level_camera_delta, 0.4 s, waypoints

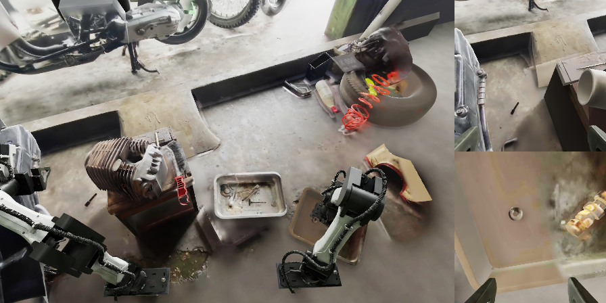R 413 1082 382, 13 99 7, 81 -6 -58, 64. L -585 676 388, -4 56 83, 100 -3 6, 94. Camera 865, 0 83 56, 100 0 0

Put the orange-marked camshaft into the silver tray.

R568499480497560515501 L500500500
